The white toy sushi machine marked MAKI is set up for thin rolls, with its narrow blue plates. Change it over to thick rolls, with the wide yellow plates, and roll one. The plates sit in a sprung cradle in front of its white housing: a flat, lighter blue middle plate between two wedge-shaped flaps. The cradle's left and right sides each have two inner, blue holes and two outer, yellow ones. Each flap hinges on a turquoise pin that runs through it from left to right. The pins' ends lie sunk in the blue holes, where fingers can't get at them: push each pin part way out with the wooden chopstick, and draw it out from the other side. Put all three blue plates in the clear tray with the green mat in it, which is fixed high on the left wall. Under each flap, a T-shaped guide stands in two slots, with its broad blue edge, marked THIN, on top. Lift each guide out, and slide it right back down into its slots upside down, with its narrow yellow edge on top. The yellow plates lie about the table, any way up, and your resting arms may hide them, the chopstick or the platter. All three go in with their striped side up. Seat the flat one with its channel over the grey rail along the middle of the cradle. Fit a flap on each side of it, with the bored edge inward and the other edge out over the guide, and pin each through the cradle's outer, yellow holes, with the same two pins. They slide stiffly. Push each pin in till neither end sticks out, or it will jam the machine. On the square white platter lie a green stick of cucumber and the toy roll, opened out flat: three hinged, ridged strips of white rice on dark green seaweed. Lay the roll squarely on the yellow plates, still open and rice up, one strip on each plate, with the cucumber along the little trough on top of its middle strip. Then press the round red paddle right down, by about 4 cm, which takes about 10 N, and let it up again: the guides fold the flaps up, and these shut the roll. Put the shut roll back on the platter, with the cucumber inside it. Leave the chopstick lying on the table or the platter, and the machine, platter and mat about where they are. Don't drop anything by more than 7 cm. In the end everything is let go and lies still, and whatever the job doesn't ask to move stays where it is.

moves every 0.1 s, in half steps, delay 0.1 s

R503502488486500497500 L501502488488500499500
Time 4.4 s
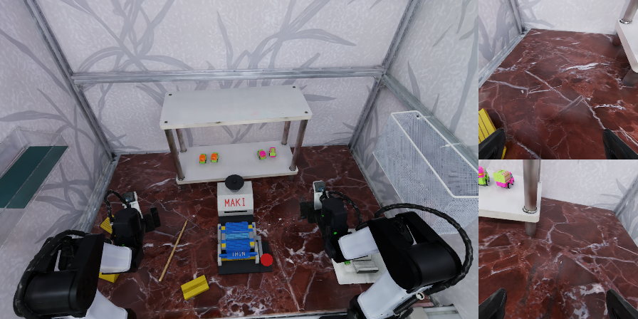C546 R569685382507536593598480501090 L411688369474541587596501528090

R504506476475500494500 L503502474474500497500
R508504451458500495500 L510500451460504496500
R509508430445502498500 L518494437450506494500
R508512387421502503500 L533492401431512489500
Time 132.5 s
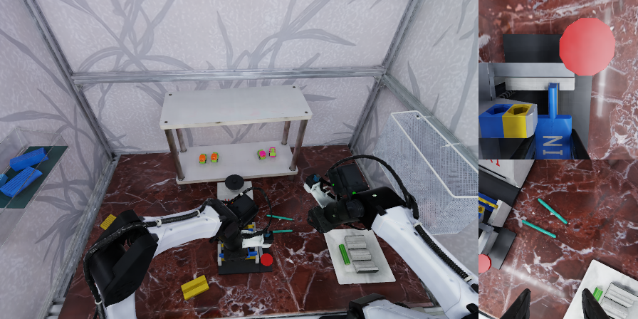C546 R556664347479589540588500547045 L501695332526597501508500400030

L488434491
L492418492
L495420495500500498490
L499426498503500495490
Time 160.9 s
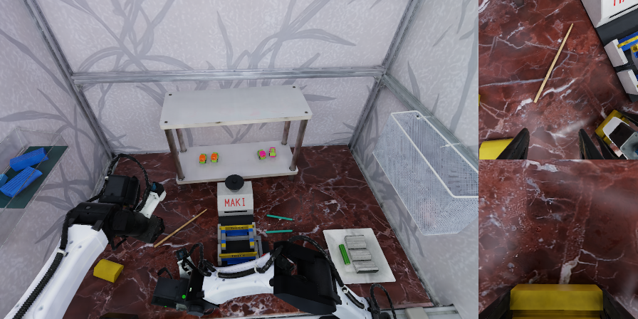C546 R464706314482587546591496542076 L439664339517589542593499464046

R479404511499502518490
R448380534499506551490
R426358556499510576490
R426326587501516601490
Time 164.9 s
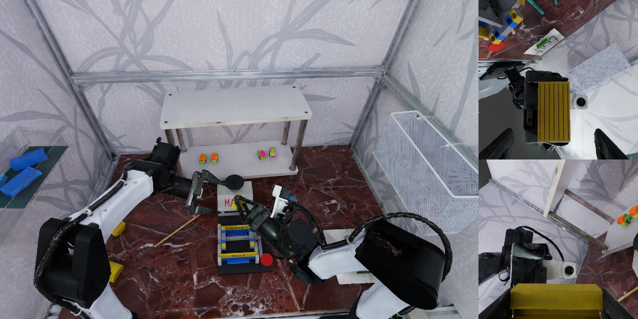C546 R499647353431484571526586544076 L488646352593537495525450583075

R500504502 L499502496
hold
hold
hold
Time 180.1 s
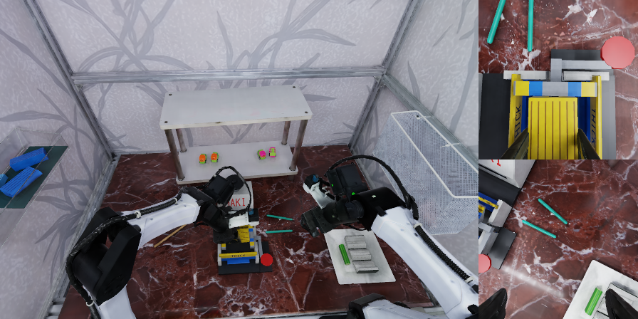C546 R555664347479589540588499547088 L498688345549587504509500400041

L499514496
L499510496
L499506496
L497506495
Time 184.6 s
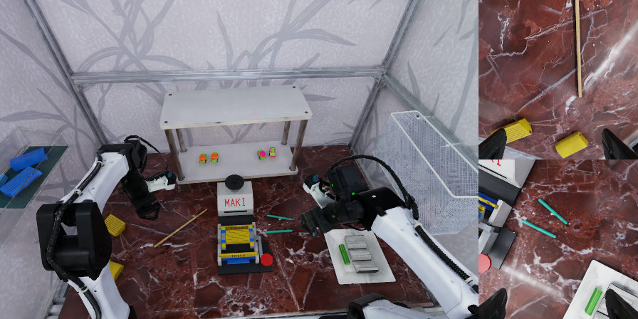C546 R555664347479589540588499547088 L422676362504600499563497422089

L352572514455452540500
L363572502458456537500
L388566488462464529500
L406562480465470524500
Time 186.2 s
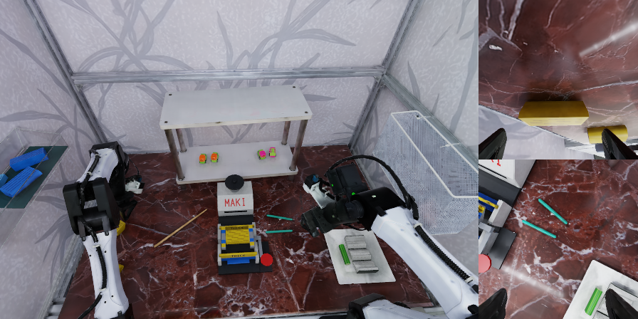C546 R555664347479589540588499547088 L388695369482592466587499451089

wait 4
L498506500
L495510497
L493514496502500500500
L491520494504500501500
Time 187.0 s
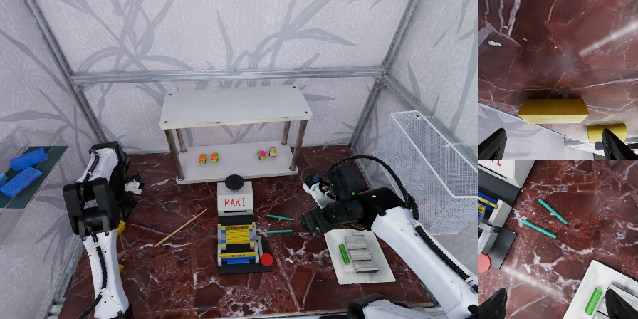C546 R555664347479589540588499547088 L388695369482592465588499452089

L489526493
L486524497507502504500
L485516502511502505500
L486510505514502503500
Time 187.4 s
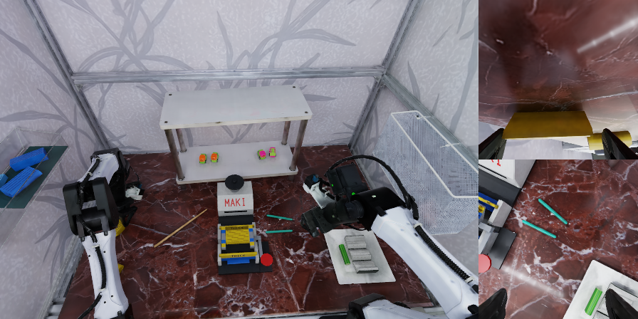C546 R555664347479589540588499547088 L387701366482591462588497453089

L488500507514502503500
L487490509514504503500
L489486510514504503500
L491488504510504502500
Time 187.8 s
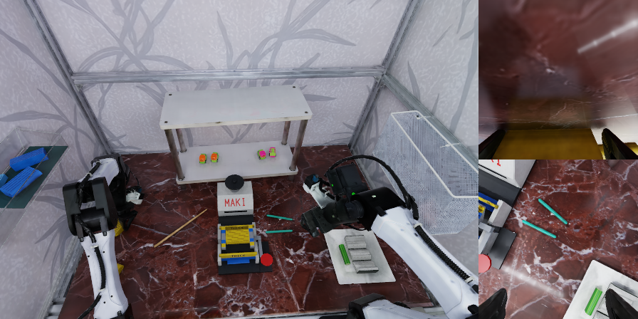C546 R555664347479589540588499547088 L386706364482591462588498453089

L492492500508504500500
L492494498508502500500
L494494499506502500500
L494494500506502500500
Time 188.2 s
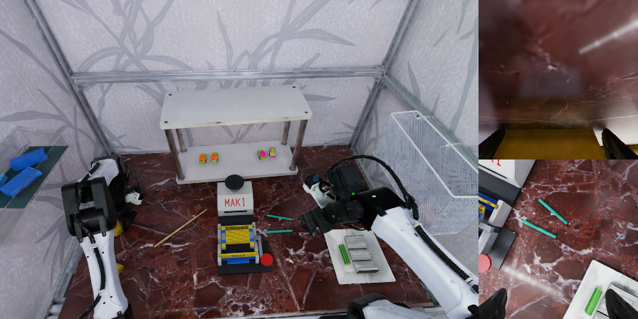C546 R555664347479589540588499547088 L385706364481591463588499452089

L496494501506502500500
L498494501506502500500
L498494501506502500500
L498494501506502500500
L498494501
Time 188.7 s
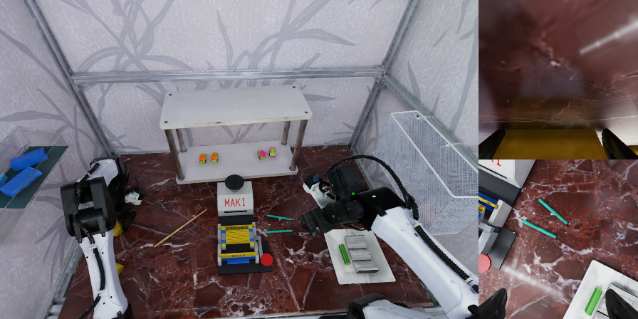C546 R555664347479589540588499547088 L385706364481591464588500452089

L497494503
L500494506
L500494506
L503494505
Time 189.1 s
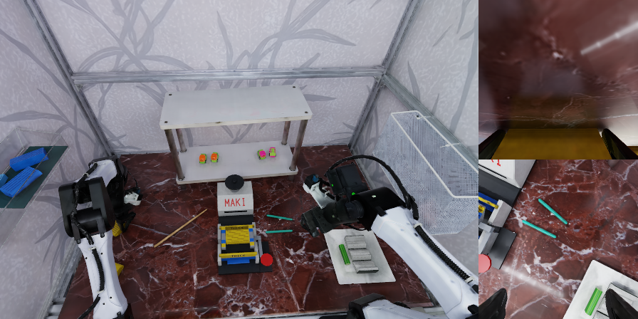C546 R555664347479589540588499547088 L384706363481591465588500452089

L503494505
L503494503
L502496500
hold
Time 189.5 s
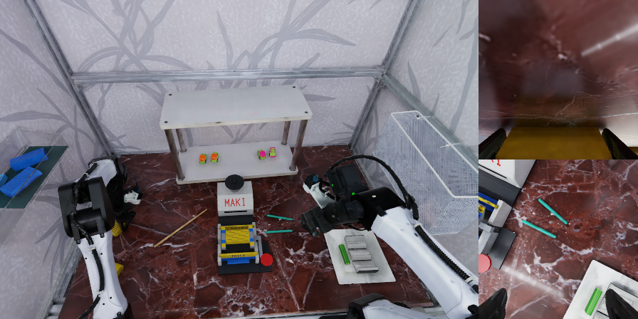C546 R555664347479589540588499547088 L384705364481592466588501452089

hold
L502498499498500500477
L502498499498500500477
L500498498498500500487
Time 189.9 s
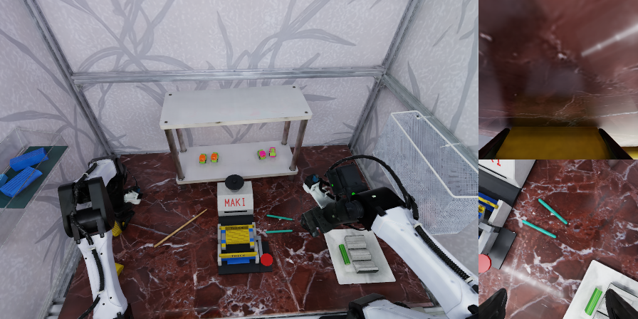C546 R555664347479589540588499547088 L384705364481592466588501452077

L500498498498500500491
L500498498498500500491
L500498498498500500491
hold
hold
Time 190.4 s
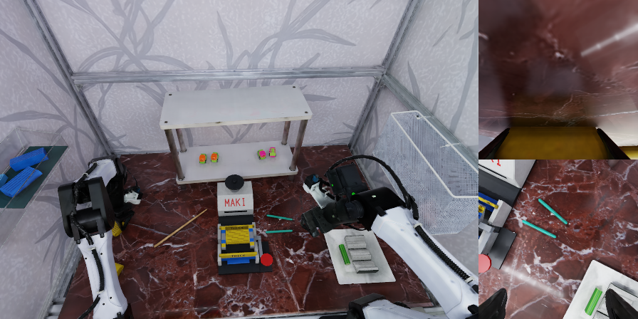C546 R555664347479589540588499547088 L385705364481592466588500452076

hold
hold
hold
L515488498500496500490
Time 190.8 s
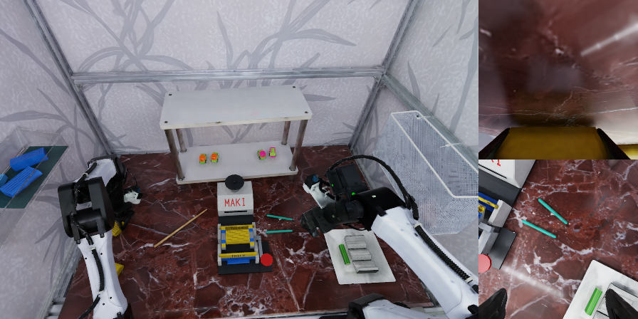C546 R555664347479589540588499547088 L385705364481592466588500452076

L530474495501492502490
L556474491503482503490
L581476490506472501490
L569482487504476501490
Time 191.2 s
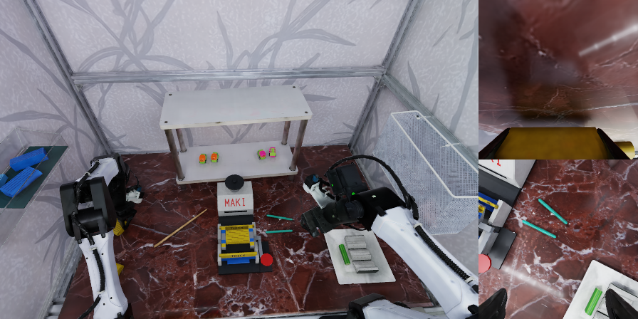C546 R555664347479589540588499547088 L389703364482592465589501455076

L568492482500476500490
L561498480498476500490
L559498478498476500490
L552494480498480500490
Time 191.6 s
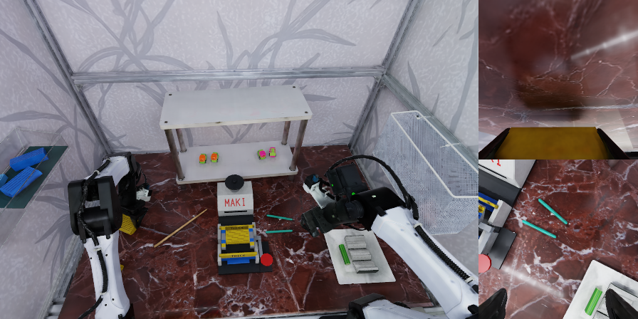C546 R555664347479589540588499547088 L399702363485592465593501464076

L546496483500486500490
L537500485500490500490
L531504483498492500490
L528506488500494500490
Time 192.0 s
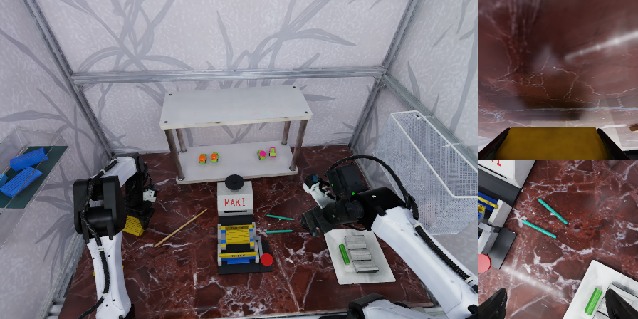C546 R555664347479589540588499547088 L405702361487592463595501469076

L520504493
L516508494
L514512495
L514516495
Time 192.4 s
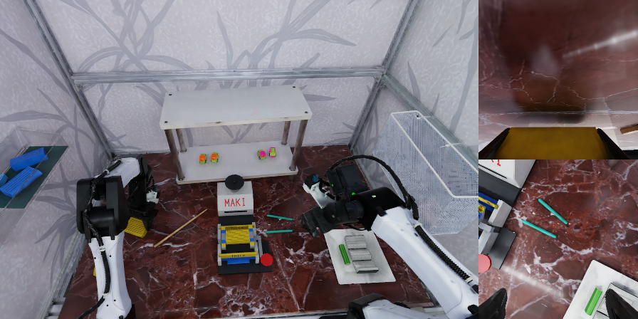C546 R555664347479589540588499547088 L408703360487592462595501470076

L514514495
L510508501
L506506500
L504504499
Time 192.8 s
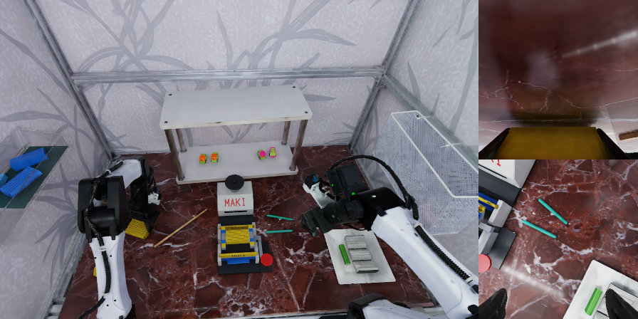C546 R555664347479589540588499547088 L409704360487592462595501470076

L505502497
L505502497
L504500499
L504500501
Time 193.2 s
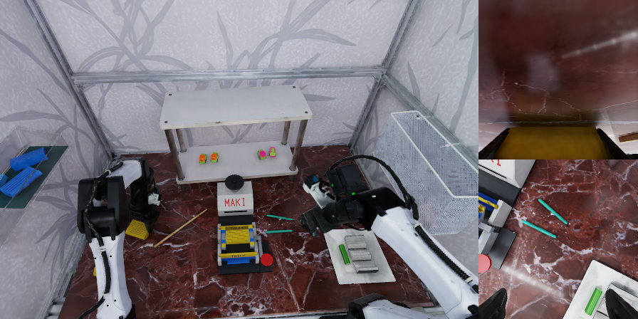C546 R555664347479589540588499547088 L409705360488592462596501471076

hold
hold
hold
hold
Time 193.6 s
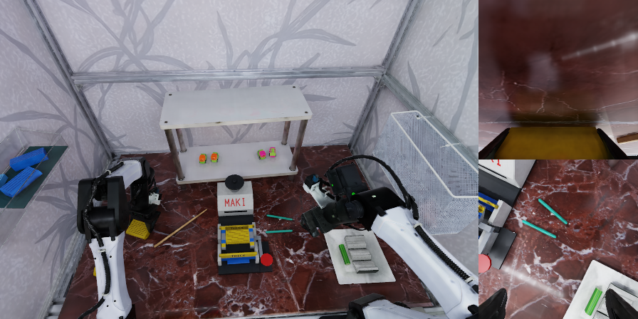C546 R555664347479589540588499547088 L410705360488592463596501471076

L500500500498500500515
L500500500498500500514
L500500500498500500511
hold
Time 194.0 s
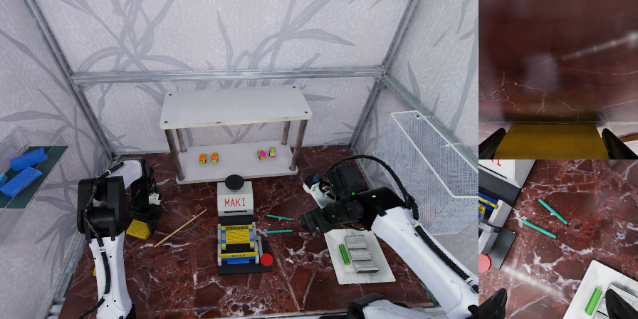C546 R555664347479589540588499547088 L410705360488592463596501471088

hold
hold
hold
hold
L501484502
